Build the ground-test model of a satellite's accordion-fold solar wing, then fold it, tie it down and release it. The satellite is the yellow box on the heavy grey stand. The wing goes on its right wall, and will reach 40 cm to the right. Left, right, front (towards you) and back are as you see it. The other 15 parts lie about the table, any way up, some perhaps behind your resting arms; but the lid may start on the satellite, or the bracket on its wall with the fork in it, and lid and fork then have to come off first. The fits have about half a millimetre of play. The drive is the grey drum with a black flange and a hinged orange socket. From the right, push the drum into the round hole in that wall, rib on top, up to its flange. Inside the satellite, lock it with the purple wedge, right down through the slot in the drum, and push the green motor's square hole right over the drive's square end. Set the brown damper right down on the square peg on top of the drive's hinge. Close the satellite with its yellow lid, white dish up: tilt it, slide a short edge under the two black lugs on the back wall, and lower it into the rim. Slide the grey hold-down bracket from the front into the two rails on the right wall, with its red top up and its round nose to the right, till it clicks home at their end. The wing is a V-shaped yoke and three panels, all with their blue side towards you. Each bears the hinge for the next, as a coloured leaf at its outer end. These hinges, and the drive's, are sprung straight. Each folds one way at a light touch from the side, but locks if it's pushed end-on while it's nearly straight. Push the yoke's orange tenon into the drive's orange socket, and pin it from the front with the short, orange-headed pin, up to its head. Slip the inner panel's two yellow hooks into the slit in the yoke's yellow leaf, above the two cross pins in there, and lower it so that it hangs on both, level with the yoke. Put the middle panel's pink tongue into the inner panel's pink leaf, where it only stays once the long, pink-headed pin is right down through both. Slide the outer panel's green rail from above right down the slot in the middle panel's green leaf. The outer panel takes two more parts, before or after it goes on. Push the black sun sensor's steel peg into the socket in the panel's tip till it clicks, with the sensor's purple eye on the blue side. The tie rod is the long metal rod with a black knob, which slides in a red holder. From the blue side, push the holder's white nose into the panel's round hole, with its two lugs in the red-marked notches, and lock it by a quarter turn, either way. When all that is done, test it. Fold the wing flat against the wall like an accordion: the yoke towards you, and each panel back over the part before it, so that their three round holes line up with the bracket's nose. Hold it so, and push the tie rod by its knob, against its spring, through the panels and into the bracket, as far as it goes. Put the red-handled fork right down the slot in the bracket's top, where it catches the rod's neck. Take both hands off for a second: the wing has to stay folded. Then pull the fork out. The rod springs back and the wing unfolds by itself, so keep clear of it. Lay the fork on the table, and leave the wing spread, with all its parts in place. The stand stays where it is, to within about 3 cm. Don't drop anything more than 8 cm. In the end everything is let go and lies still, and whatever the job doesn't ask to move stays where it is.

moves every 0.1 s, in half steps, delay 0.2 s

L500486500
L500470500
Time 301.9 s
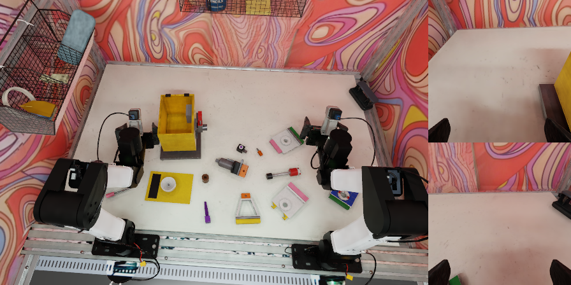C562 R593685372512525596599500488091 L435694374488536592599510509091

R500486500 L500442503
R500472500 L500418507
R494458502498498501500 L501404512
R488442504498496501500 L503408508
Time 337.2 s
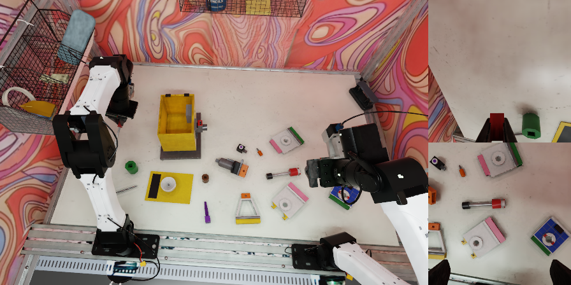C562 R574661316495590544599501510091 L420688369475596491596524484012

L469552448449540488500
L471550447449538488500
L475548449453534487500
L480548453456530488500
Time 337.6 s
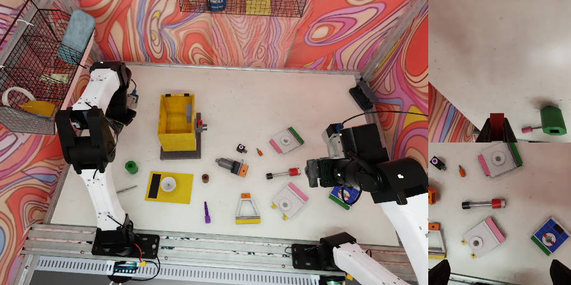C562 R574661316495590544599501510091 L415695365474594480591517462012

L486538458464520489500
L490536463470512490500
L492534466474508492500
L493536468477506492500
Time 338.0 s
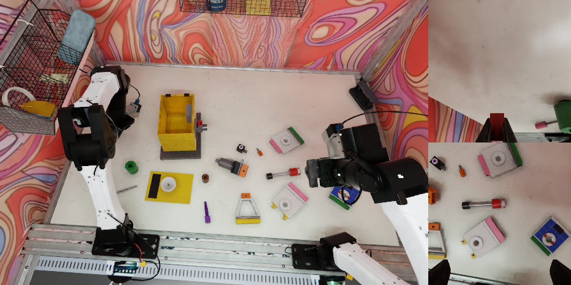C562 R574661316495590544599501510091 L413700362473592472585509449012

L494536472478504494500
L494536475481502494500
L493536478484500495500
L495536476484500495500
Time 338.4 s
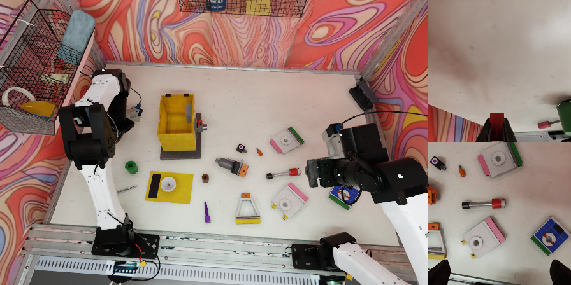C562 R574661316495590544599501510091 L413702360474591469583506445012

L496534478484498495500
L496528478484498495500
L496524478485498496500
L495520476485498496500
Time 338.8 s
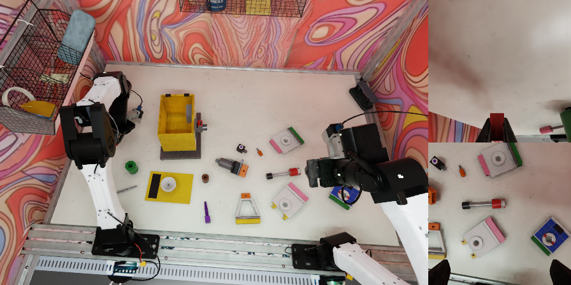C562 R574661316495590544599501510091 L412705360474591469583505445012

L497518475484498495500
L497516475484498495500
L497516475484498495500
L497516475484498495500
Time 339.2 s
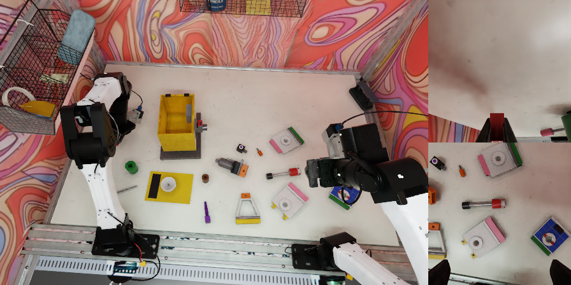C562 R574661316495590544599501510091 L412706361473591470583506445012

L497516475484498495500
L497516475484498495500
L497516475484498495500
L497512475485498496500
L500506480488498497500
L505500486492500496500
L504498489495500496500
